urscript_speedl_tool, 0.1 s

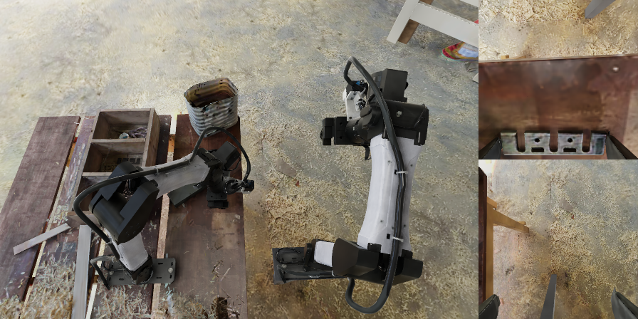R 266 565 379, -2 88 48, 100 1 2, 92. L -51 852 321, 17 98 -2, -2 -1 -100, 82. Camera 866, 0 88 47, 100 0 0

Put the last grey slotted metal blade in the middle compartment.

speedl(in_tool([0.000, 0.000, 0.000, 0.00, 0.00, 0.00]), a=5) # right
rq_move(0) # right
speedl(in_tool([0.025, -0.004, -0.207, 0.02, 0.05, 0.00]), a=5) # left
rq_move(45) # left
